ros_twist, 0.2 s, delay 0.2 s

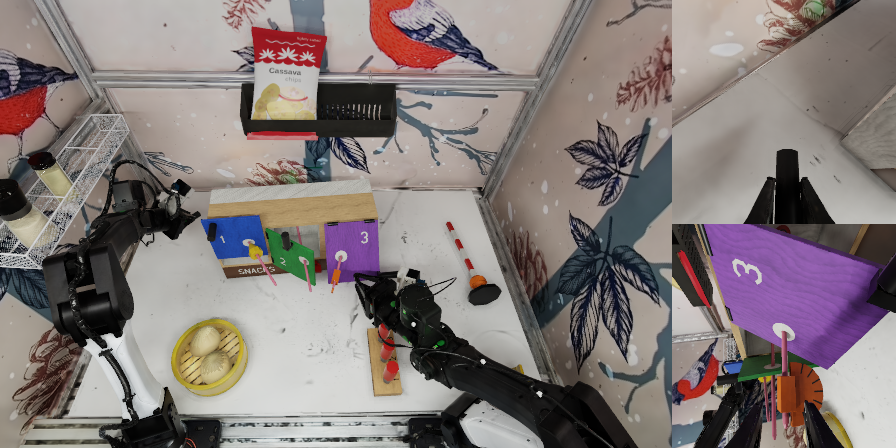R 284 -100 180, 76 60 -24, -21 -13 -97, 28. L 526 366 129, 67 -35 -65, -58 -80 -16, 16. Camera -116 -31 883, 63 -2 -77, -1 -100 2

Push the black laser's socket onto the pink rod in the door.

right_twist: {linear: {x: 0.000, y: 0.000, z: 0.000}, angular: {x: 0.00, y: 0.00, z: 0.00}}
right_gripper: {position: 0.028}
left_twist: {linear: {x: -0.044, y: -0.029, z: 0.089}, angular: {x: 0.13, y: -0.01, z: 0.19}}
left_gripper: {position: 0.000}
